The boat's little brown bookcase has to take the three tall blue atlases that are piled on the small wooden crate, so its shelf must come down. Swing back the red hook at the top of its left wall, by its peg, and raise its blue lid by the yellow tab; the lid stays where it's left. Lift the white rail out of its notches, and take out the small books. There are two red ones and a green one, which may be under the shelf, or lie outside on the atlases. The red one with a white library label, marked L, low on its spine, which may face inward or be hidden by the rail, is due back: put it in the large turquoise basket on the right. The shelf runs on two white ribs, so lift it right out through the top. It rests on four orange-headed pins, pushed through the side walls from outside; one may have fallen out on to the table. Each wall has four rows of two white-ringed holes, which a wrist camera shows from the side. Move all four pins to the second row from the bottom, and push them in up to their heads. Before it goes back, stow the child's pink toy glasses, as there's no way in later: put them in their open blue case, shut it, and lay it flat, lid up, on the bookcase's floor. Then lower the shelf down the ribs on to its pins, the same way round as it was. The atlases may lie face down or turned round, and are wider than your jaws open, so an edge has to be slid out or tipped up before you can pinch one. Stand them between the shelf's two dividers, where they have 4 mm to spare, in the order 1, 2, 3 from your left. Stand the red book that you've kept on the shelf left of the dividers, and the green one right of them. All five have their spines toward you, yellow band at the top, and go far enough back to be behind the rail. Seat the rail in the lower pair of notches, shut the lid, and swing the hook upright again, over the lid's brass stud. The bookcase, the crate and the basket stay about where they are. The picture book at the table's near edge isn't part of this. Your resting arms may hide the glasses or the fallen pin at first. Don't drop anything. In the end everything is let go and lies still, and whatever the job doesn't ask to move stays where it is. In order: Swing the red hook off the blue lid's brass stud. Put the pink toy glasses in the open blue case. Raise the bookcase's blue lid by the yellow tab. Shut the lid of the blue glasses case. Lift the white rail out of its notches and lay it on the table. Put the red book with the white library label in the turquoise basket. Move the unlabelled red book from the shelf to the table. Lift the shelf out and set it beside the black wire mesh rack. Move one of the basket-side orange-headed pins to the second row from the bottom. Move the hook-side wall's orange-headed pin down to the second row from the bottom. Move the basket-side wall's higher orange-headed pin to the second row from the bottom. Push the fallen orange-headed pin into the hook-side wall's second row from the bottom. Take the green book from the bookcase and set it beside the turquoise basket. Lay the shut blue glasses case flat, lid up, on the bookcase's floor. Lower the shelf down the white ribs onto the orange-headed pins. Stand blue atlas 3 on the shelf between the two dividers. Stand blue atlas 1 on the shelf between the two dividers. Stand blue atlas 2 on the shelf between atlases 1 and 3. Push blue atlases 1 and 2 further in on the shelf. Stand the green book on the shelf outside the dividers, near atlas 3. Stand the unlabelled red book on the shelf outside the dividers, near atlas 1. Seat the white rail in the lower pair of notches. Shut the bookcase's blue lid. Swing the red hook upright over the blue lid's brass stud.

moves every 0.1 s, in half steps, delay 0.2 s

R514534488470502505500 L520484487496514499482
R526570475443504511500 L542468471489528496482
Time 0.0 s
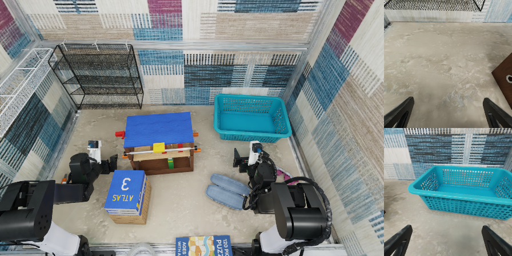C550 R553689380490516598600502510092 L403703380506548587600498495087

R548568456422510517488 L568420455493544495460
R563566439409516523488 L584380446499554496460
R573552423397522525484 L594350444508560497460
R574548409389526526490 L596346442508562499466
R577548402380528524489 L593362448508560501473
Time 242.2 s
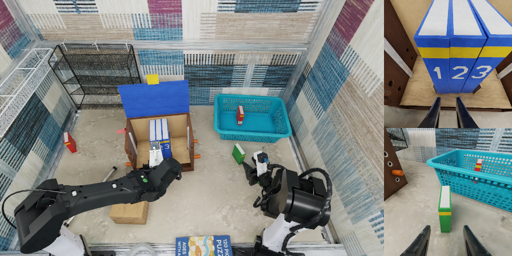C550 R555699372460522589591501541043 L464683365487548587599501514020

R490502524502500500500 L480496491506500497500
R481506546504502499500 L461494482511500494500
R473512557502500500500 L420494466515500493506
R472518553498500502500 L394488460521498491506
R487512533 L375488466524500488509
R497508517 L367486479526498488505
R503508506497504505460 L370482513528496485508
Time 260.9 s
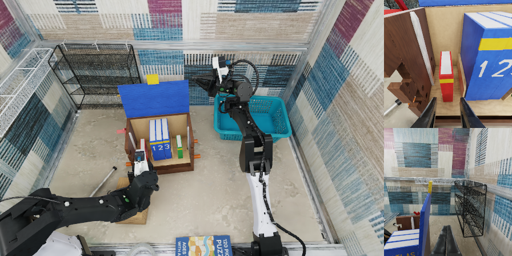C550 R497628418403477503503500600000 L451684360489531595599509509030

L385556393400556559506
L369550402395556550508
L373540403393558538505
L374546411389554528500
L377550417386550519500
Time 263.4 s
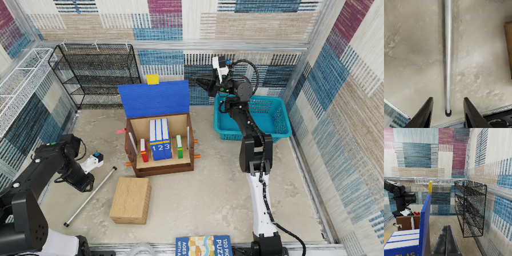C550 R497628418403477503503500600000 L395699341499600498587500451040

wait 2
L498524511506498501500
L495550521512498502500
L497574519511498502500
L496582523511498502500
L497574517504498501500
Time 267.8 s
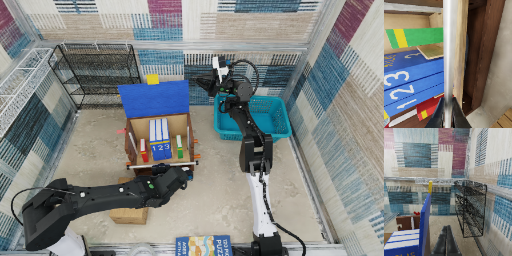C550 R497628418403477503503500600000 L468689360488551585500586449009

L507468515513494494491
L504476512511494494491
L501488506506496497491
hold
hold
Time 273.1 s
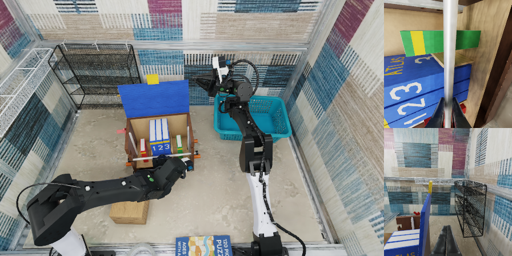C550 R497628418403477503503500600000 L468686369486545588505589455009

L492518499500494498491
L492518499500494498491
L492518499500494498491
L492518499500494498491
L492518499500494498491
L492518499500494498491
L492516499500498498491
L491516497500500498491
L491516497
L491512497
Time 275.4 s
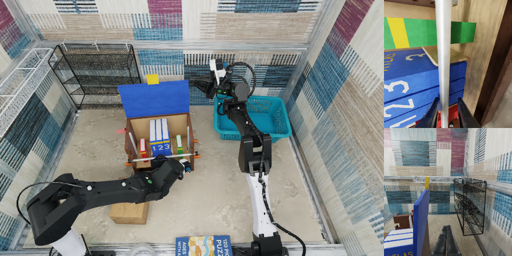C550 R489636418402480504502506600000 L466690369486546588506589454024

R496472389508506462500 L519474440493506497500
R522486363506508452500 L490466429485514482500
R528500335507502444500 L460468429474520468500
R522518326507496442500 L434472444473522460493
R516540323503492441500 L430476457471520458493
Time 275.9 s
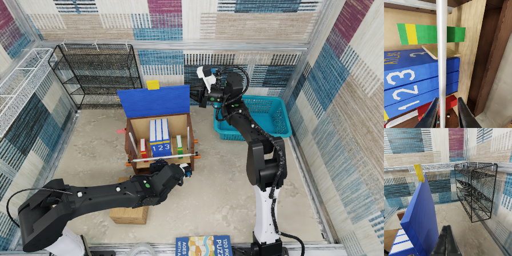C550 R490634402401504516516506599000 L463685359497553585512584448023

R512572336499492441500 L445484460471526458492
R506590349493492446500 L453490459469532458495
R503602380490492453500 L455488463471534456493
R501604405489494459500 L458482464472538454495
R499596431490494465500 L466462475476540449495
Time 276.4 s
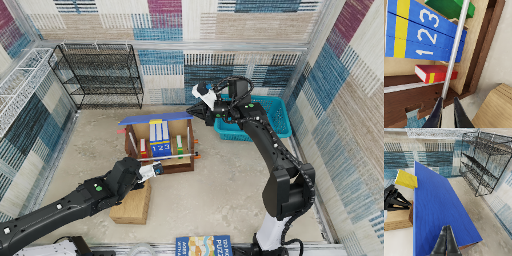C550 R493645379409538518519499598000 L445678354521562576533568435010

R500588447491496471500 L471448482481544446500
R498560462495496481500 L461446523475540435493
R499538468496496488500 L447438563469536422500
R497514472499494494500 L448442606465530421500
R497514472495494497500 L461458624459528424500
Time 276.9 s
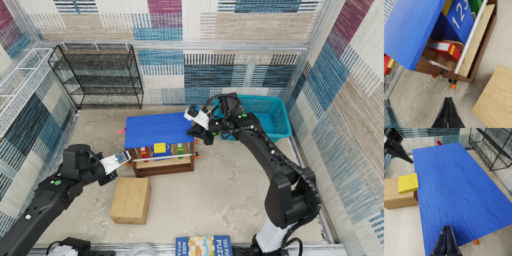C550 R493658374417552518520498598000 L424670363546562564554538425000

R510496472491494497500 L494462614467530436500
R524478474489494498500 L513448605478526449500
R524466474489494498500 L523452577488524463500
R517456481496494503500 L521464555494518475500
R508470485499494504500 L522480521495514483500
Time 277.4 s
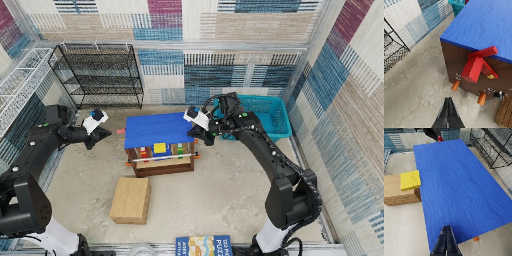C550 R495656372418555517520500598000 L418666389567556548555506416000

R501486484497492505500 L521490503496512488500
R497492484497492507500 L519494495498510490500
R496488488499494506500 L516494497501510492500
R496486490501494508500 L514496498501510492500
R496486490501494508500 L516496499501510494500
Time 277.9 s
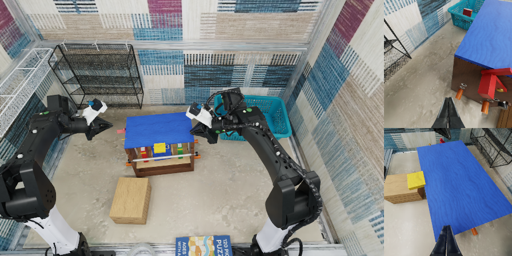C550 R496654372419557516519500598000 L418664391571554546553502415000

R497486492501494508500 L512496500503508495500
R495488493499494508500 L508496499504506497500
R495490493499496506500 L504496499
R495492493
R497494496
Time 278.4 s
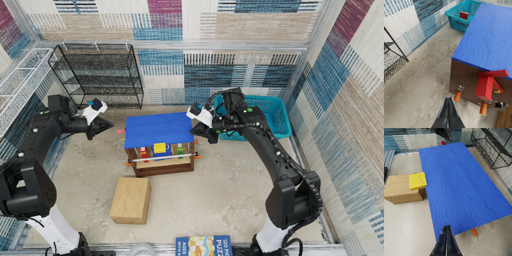C550 R496653371418555514518501598000 L420664391574552543550501414000

R500496498
hold
hold
hold
R528492487498496498521 L522498500500498500500
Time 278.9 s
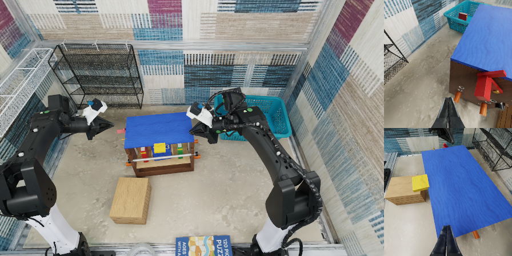C550 R496653371417554514517501599000 L420664391574551543550501413000

R556488473494490499521 L545496503
R590472477496492499540 L556498495
R604466481496492501529 L552496485500494502500
R588472496498496500517 L525484470503492504500
R566488506496498499500 L508472460505492505500
R531508501492496499500 L501468455507492505500
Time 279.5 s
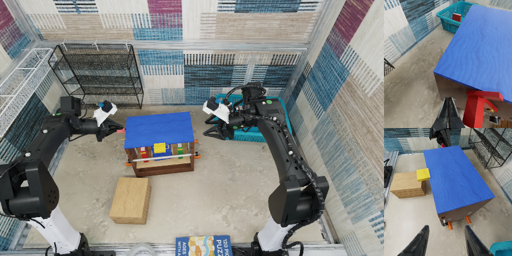C550 R513644371417553517518497598049 L430666389577551539547497412000

R510516496492496499500 L502470449505494503500
R498516490492496501500 L501476457503494504500
R497514492492496501500 L500482465
R497514494492496501500 L500490476
R497514494492498501500 L499496482
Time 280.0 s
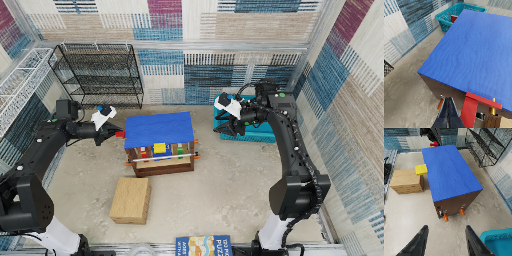C550 R517643372417554516518497598049 L431661382575551542548501413000

R498514498494498501500 L477500485496498501514
R498512500 L454500489494502501509
R498510500 L427486477494504499540
R498510500 L413478463493504497536
R500506498 L423476464496500499525
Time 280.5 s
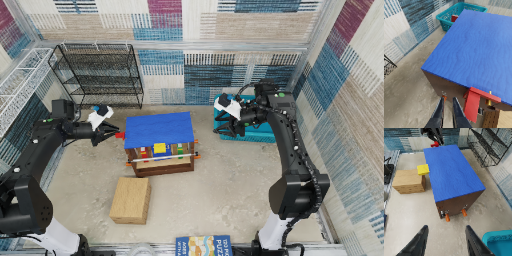C550 R517644372417554514517499599049 L425659382575552542549501413024

L444478467500500500506
L478488475
L493498483
L500502488
L497502492
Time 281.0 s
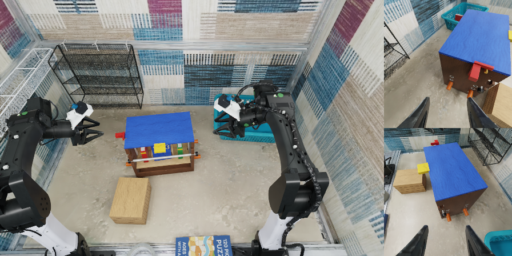C550 R517645371417554514517501599049 L414655379574552543549502413049

L497500494
L497500496
L496500499
hold
hold
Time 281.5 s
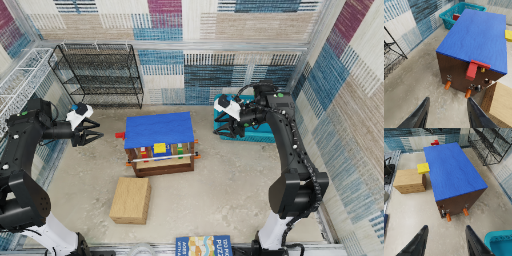C550 R517645371417554514517501599049 L414655378574552543549501413049

hold
hold
hold
hold
hold
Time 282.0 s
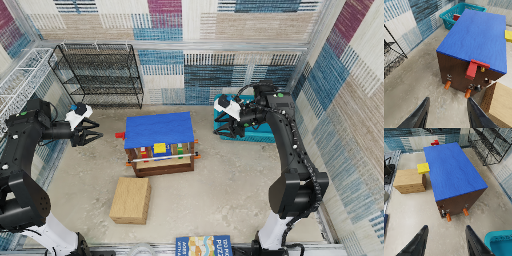C550 R517645371417554513517501599049 L413655378574552543549501413049

hold
hold
hold
hold
hold
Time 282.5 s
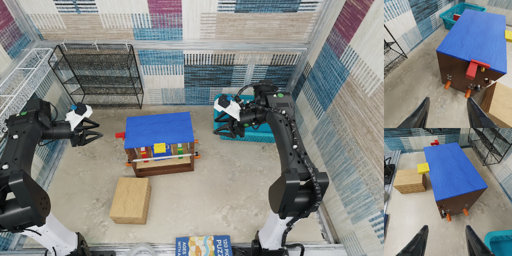C550 R517645371417554513517501599049 L413656378574552543549501413049

hold
hold
hold
hold
hold
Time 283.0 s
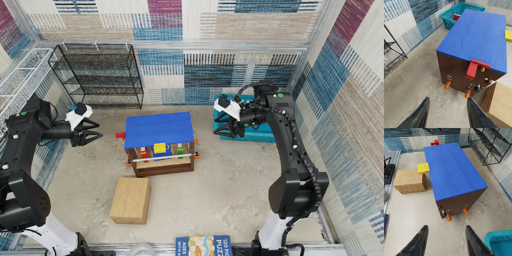C550 R517645371417554513517501599049 L413656378574552543549501413049

done
